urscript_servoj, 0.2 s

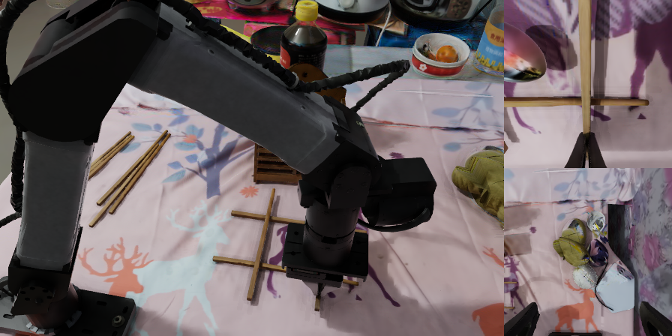R joints -12 78 98 -84 -6 -12, 278 -354 297, 43 0 -90, 1 -100 0, 93. L joints -74 111 74 -52 1 -74, 94 -28 26, -1 -2 -100, 0 -100 2, 5. Camera -238 1 554, 71 14 -69, 19 -98 0
servoj([-0.2172, 1.3670, 1.7036, -1.4675, -0.0961, -0.2067]) # right
rq_move(0) # right
servoj([-1.2940, 1.9421, 1.2979, -0.9159, 0.0093, -1.2898]) # left
rq_move(240) # left

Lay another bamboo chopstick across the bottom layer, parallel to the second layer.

rq_move(255) # left
